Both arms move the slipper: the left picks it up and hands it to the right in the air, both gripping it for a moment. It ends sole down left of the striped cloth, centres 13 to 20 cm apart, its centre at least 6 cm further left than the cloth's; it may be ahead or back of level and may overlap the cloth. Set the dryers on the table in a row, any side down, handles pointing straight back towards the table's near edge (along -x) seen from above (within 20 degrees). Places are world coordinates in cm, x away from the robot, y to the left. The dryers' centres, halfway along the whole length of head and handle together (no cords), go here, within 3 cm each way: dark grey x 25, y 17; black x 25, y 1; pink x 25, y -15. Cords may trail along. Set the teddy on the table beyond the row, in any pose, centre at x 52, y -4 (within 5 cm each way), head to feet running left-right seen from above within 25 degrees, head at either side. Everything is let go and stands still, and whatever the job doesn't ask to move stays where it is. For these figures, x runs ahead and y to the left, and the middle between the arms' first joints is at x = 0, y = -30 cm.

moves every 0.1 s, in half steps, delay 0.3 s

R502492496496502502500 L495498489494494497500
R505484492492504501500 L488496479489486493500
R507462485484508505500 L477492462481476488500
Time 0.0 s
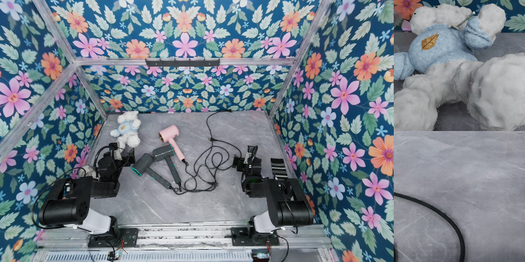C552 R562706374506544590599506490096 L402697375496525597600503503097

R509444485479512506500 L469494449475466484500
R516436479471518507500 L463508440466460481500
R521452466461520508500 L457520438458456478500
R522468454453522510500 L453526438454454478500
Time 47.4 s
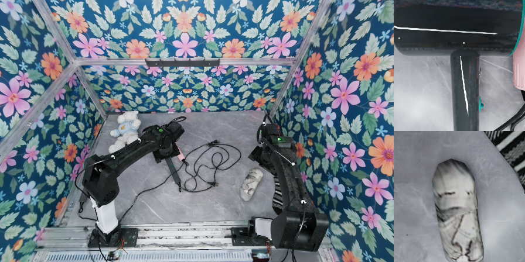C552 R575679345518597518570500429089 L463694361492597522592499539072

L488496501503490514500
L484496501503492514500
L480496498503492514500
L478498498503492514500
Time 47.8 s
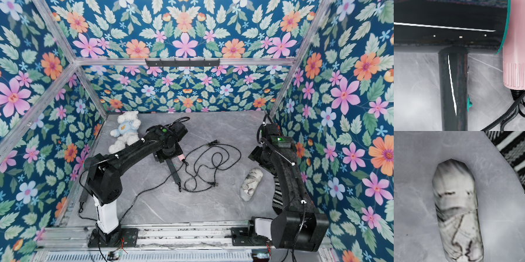C552 R575679345518597518570500429089 L466694361492597522591498541072

L478498498505492514500
L480496498505494514500
L480498498505494514500
L480498498503494514500
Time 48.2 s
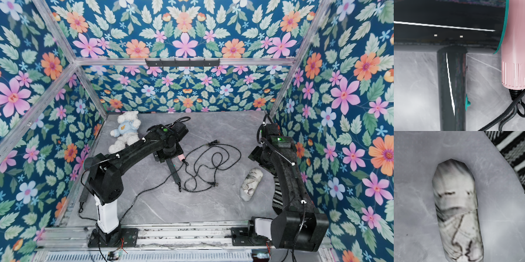C552 R575679345518597518570500429089 L466694362492597522591498542072

L478498498503494514500
L478496498503494514500
L478496498505494514500
L480496498505494514500
L480496500505494514500
L480524502505494514500
L481552508505496512500
L479580510503498514500
L480594516503498514500
L484592523505500512500
L482578526507498511500
L479566528509498509500
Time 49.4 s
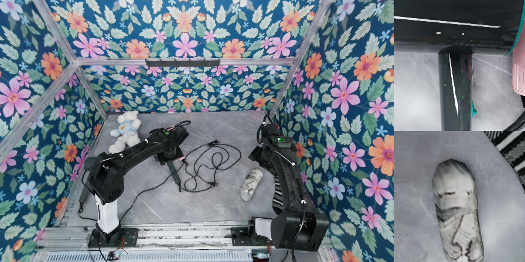C552 R575679345518597518570500429089 L465702361490597520591501541072

L478554526509496509500
L478550522507498509500
L478534516507498511460
L477522510505498511460
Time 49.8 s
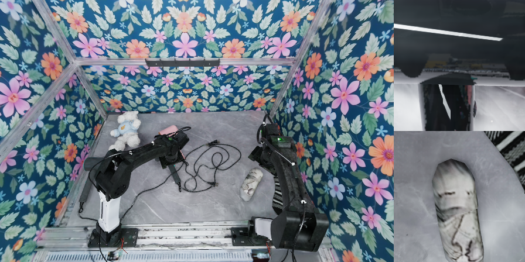C552 R575679345518597518570500429089 L465714363490597520591501541072

L480510504505496511460
L486508505505498509466
L484508505505498509467
L484508505505498509467
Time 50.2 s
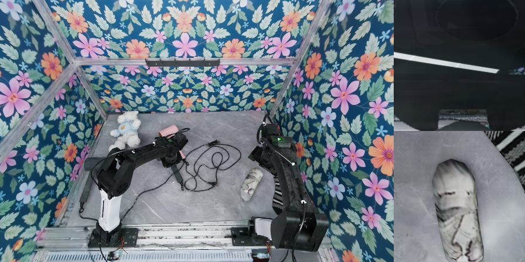C552 R575679345518597518570500429089 L464718365490597521591501541034

L484486505505498509490
L486462505505498509490
L484428503505498509490
L482396502505498509490
L470366497509502509490
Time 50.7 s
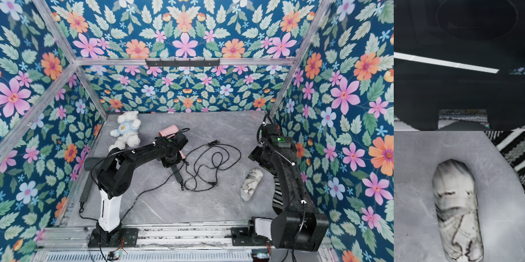C552 R575679345518597518570500429089 L464718365490597521591501541034

L459350488511506509490
L440370472511508507490
L433400468511508507490
L431436464507506509490
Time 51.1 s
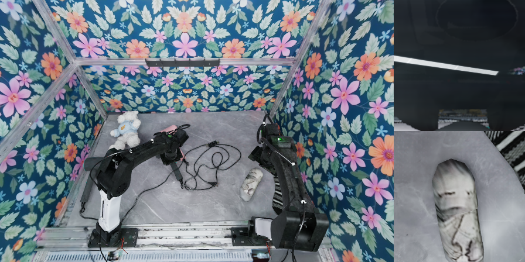C552 R575679345518597518570500429089 L464710365489598519592502539034

L437462464505506512490
L450472473505506512490
L458474480507504509490
L461472486509502507490
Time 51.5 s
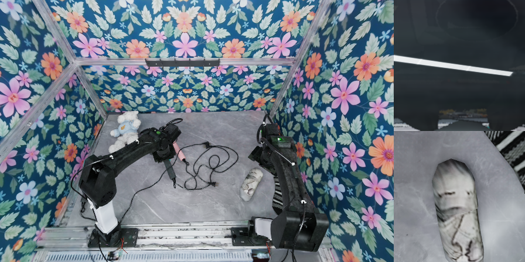C552 R575679345518597518570500429089 L458697360492597522594500535034

L463474491509502507490
L467476493511500507490
L468478495512500505490
L467478493514500505490
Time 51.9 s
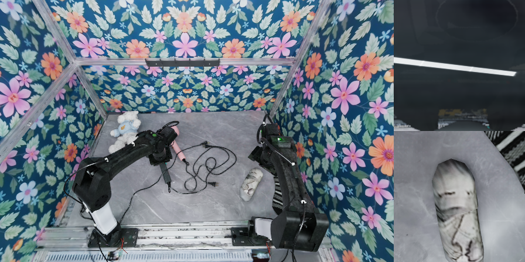C552 R575679345518597518570500429089 L454698356491598519595503532034

L470474497514500505490
L476470504514500505490
L481470508514498505490
L481472506514498505490
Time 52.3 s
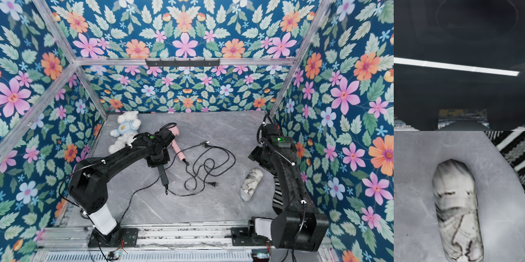C552 R575679345518597518570500429089 L452699354491598519595503531034

L481472506514498505490
L481472506513498507490
L481470506511496507490
L481470506511496507490
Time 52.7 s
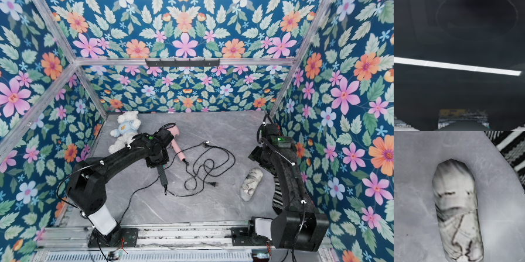C552 R575679345518597518570500429089 L451699354491598519595503530034

L482470504511496507490
L481470506511496507490
L481470506511496507490
L481470506511496507490
L481470506511496507490
L482470504511496507490
L458474500512504505490
L438480494512510505490
L413494488509518507490
L407504485505524507490
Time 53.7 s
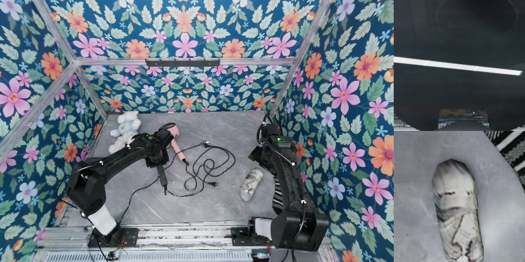C552 R575679345518597518570500429089 L451698354491598520596502529034

L417510488506530505490
L423512489506534503490
L427516489506536501490
L430516492506536501490
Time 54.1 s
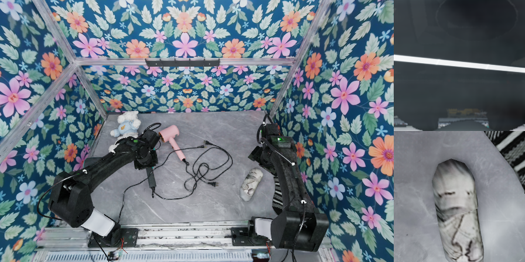C552 R575679345518597518570500429089 L439697351491597523597503526034

L430520494506538501490
L432524494508540501490
L434528494508540501490
L444534497508538501490
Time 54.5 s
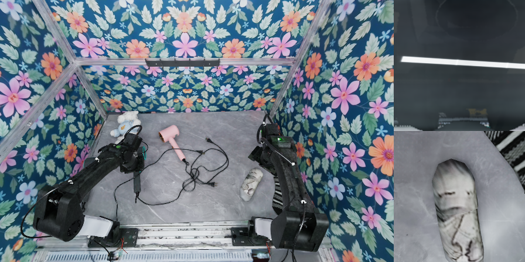C552 R575679345518597518570500429089 L423700347495597523599502513034

L459538504508536501490
L471536509510532501490
L479532512510528499490
L482524516512522499490
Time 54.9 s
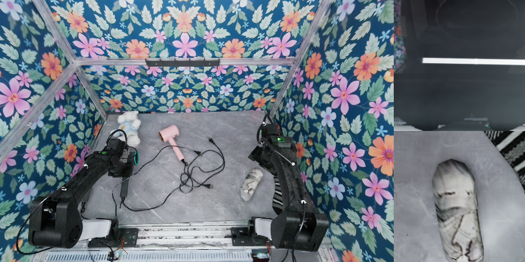C552 R575679345518597518570500429089 L411706343498598522600502501034

L490522517510516499490
L496522518510512499490
L501522516508508499490
L501524516508506499490
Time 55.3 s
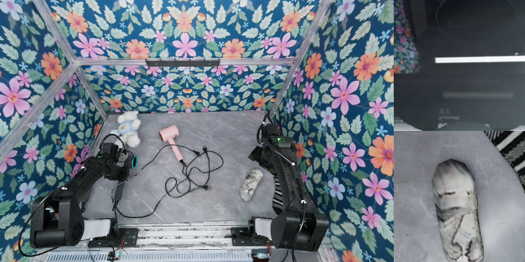C552 R575679345518597518570500429089 L406711342500597523600502491034

L501526514506504499490
L501526514506502499490
L499522514
L499516514
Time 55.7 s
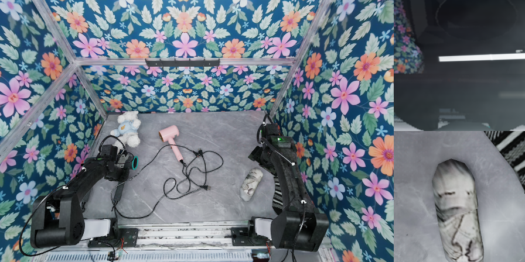C552 R575679345518597518570500429089 L406713342501597524599502487034

L499510514
L501508512
L501508512
L501508512
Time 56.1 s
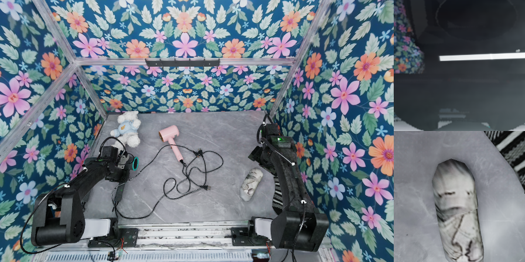C552 R575679345518597518570500429089 L406715343501597525599502487034

L501508512
L501508512
L501508512
L501508510
L501504506
L501500506
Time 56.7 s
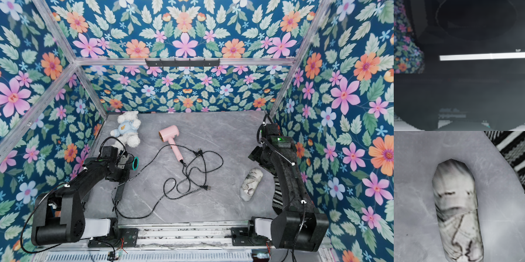C552 R575679345518597518570500429089 L406716343502597525599502487034

hold
hold
hold
L500506502
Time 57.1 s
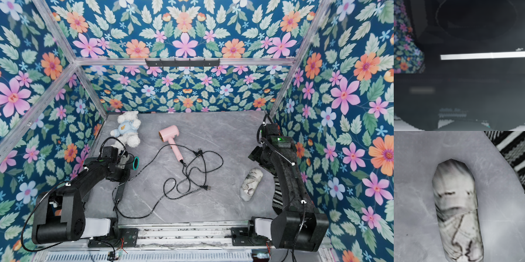C552 R575679345518597518570500429089 L406716344502596526599502487034

L502514502
L500514500500500500539
L500510500500500500539
L500504500500500500532
L501506490
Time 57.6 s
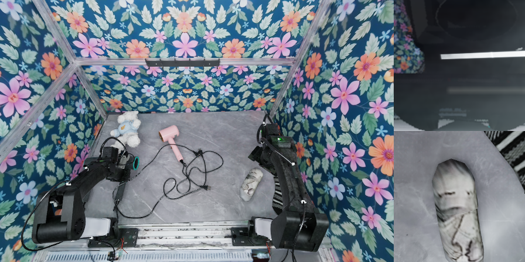C552 R575679345518597518570500429089 L406717344502596527599502487034

L501508484492500499500
L502510482492500499500
L502510482492498499500
L502482478492498499500
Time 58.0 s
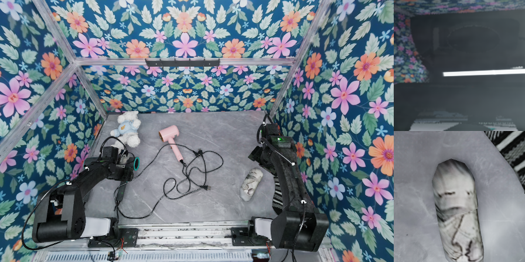C552 R575679345518597518570500429089 L405717346502595530599503486072

L500454474490498499500
L508410475490496499500
L516376479492496499500
L537400491490488497500
L555442495482480496500
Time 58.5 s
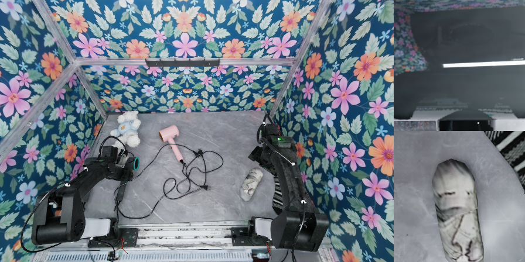C552 R575679345518597518570500429089 L406716346502595530599503486072

L564480498478474496500
L541500492476472498500
L536496503482470500500
L539490514486468501500
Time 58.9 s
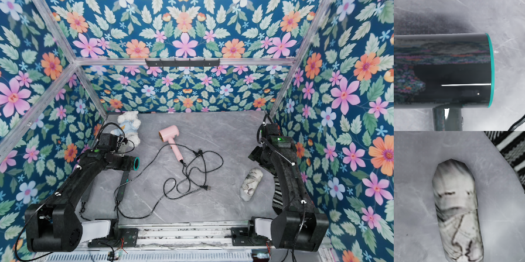C552 R575679345518597518570500429089 L413696352503593535599501486072

L552484529488466501500
L539490518490472501500
L535494517490470503500
L537496517488468503500
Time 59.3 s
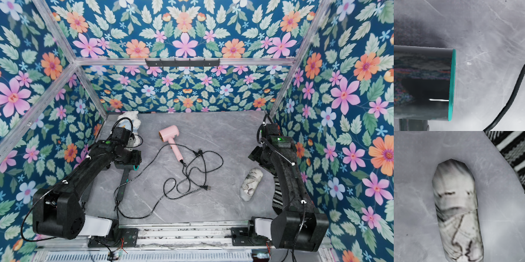C552 R575679345518597518570500429089 L422694357503595531600499495072

L549494531490466503500
L539498518490472503500
L535502515489472505500
L535504517488470505500
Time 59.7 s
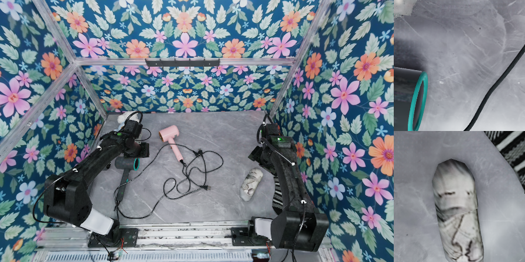C552 R575679345518597518570500429089 L431692364501595531600497505072

L547504530489468505500
L535508517489474507500
L533512515489472507500
L533514517487470507500
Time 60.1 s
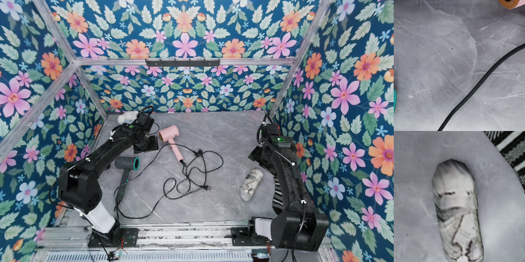C552 R575679345518597518570500429089 L440690372501595531599495514072

L547516530489468507500
L533518515489474509500
L529522509487474509500
L522518506487474509500
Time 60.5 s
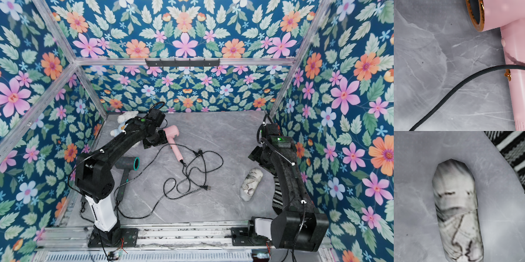C552 R575679345518597518570500429089 L450690380499595532597493524072

L525516512489476509500
L522522506487478511500
L512524495487480513500
L499522486487484513500
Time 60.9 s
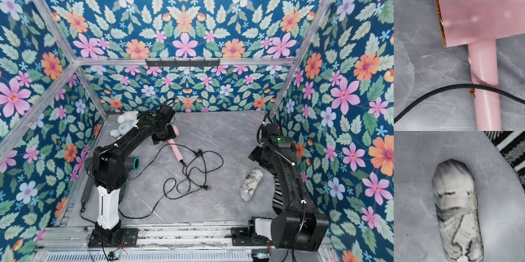C552 R575679345518597518570500429089 L457691386498595531594491532072

L494520481487486513500
L493518483487486513500
L499518490489488511500
L499522486489488513500
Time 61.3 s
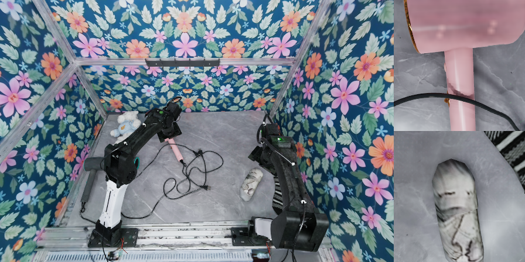C552 R575679345518597518570500429089 L464692391497595531592490538072

L497524484487490513500
L497522486487490513500
L495520484489490513500
L490522479487492513500
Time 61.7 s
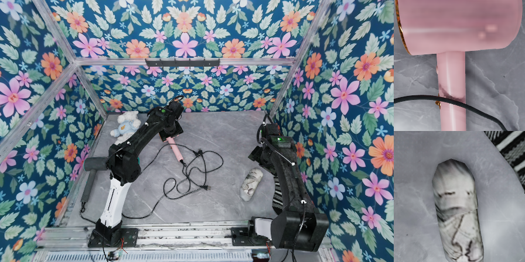C552 R575679345518597518570500429089 L466692393497595531591490541072

L484522472487492515500
L484520474489494513500
L484520476489494513500
L484520476489494513500
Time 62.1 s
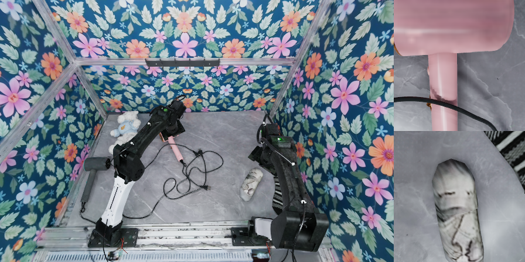C552 R575679345518597518570500429089 L468692394497595530590490543072

L484520476489494513500
L486520477489494513500
L486520477491494513500
L486518479491494513500
L486520479491494513500
L486520479491494513500
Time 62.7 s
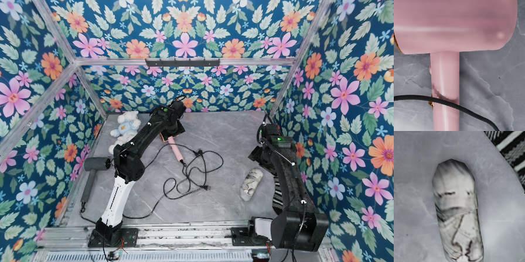C552 R575679345518597518570500429089 L467692394496595530590490543072

L486520479491496513500
L486520479489496513500
L486520479489496513500
L481536492489496513500
L478554504489498513500
L472576520491498513500
L469590531491500511500
L467584531491500511500
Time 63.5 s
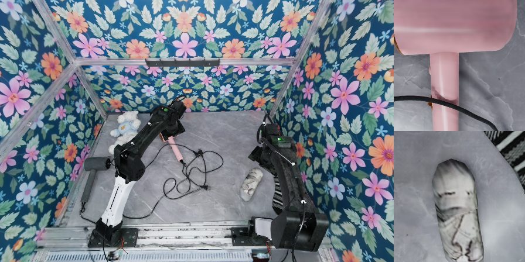C552 R575679345518597518570500429089 L467693394496595529590491543072

L474592518491500509500
L486598501491502509500
L493590489493502507500
L497568490495500506500
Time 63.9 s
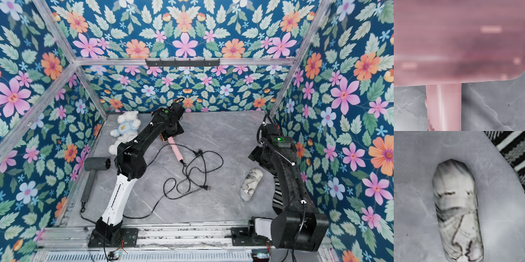C552 R575679345518597518570500429089 L464702400494596529590492544072

L500546496
L501536494
L497530488498500504460
L493520483495500506460
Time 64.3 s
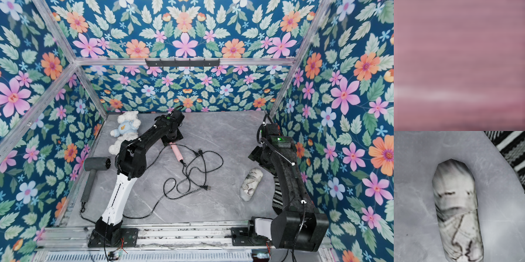C552 R575679345518597518570500429089 L463716400492596526590496543072

L495506486495498506460
L499500486496500504466
L499500486496500504467
L497500486496498504467
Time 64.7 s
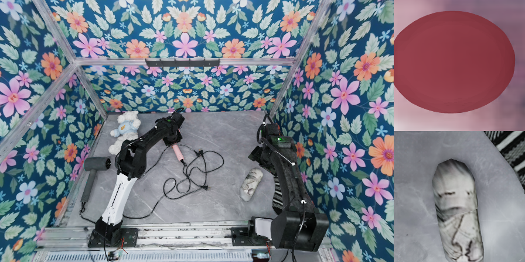C552 R575679345518597518570500429089 L463720401492596527590495543034

L497474486
L499446486
L497410486
L497382486
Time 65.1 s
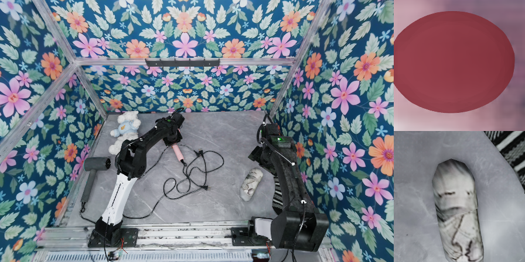C552 R575679345518597518570500429089 L463720401492596527590495543034

L491370471497502506490
L482376450491506509490
L472404409487512513490
L465426382485516513490
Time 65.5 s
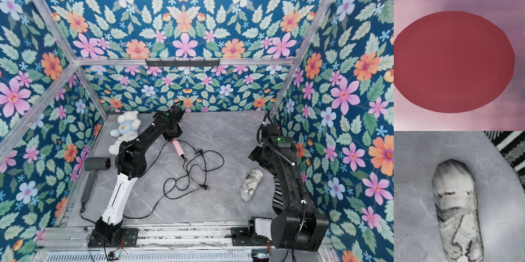C552 R575679345518597518570500429089 L464706403495595530590491543034

L466460384485514513490
L484450430500510502490
L497450472512506497490
L498464482510504497490
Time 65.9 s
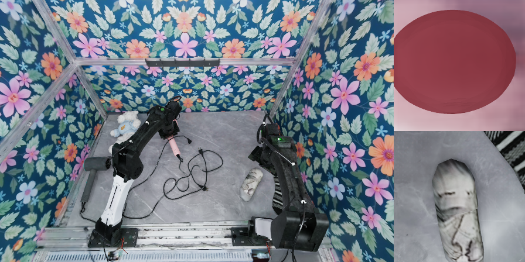C552 R575679345518597518570500429089 L460696392492597523592498538034

L496472478508502501490
L496472476506502501490
L494468473506502501490
L496464480506502501490
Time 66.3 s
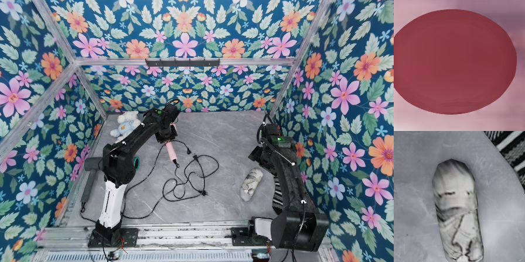C552 R575679345518597518570500429089 L459693386493597523594498535033

L497462484506502501490
L497462488506502501490
L497464486506500501490
L497464486
